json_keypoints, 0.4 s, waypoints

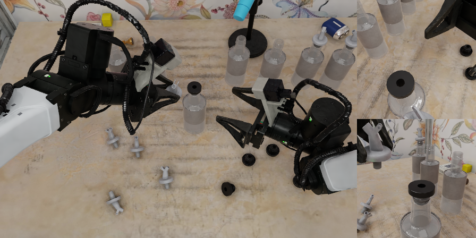R 367 -70 146, 46 89 0, 89 -46 0, 74. L 367 48 195, 34 -77 -54, -93 -38 -5, 31. Camera -8 0 705, 52 5 -85, 3 -100 -4
{"right": {"points": [312.4, -176.7, 146.5, 325.7, -48.5, 146.1, 409.3, -91.7, 146.4]}, "left": {"points": [326.2, 140.6, 259.7, 343.6, 38.8, 193.4, 391.0, 58.0, 196.1]}}

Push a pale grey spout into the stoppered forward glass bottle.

{"right": {"points": [312.4, -176.7, 146.6, 325.2, -48.2, 146.1, 409.9, -92.1, 146.5]}, "left": {"points": [367.3, 114.0, 261.1, 386.7, -0.1, 225.5, 417.7, 8.5, 229.6]}}
